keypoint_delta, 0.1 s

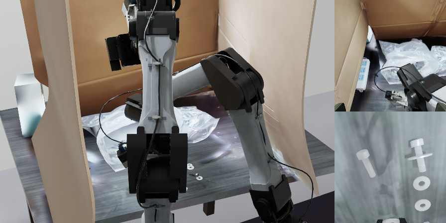R -19 807 1088, 1 100 0, -20 0 98, 17. L -77 421 998, -33 54 77, 92 0 39, 92. Camera 844, 0 49 87, 100 0 0

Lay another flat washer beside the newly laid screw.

R487509487499499505499500492 L500500500504500502496500498
